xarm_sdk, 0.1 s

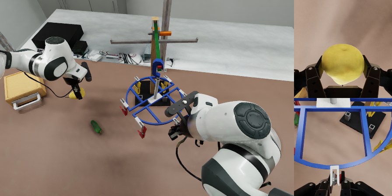R 421 -86 260, 33 29 -90, 69 -72 1, 18. L 628 456 97, -4 7 -100, -83 -55 0, 69. Camera 147 -15 839, 56 9 -82, 15 -99 0
right.set_servo_cartesian([420.6, -86.1, 260.2, 179.1, -26.0, 44.0])
right.set_gripper_position(174)
left.set_servo_cartesian([627.9, 456.3, 97.4, -179.8, 4.6, -56.5])
left.set_gripper_position(666)

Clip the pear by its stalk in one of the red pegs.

right.set_servo_cartesian([405.2, -62.8, 262.0, 179.8, -27.0, 30.2])
right.set_gripper_position(1)
left.set_servo_cartesian([629.2, 455.6, 96.4, -180.1, 4.2, -56.4])
left.set_gripper_position(283)
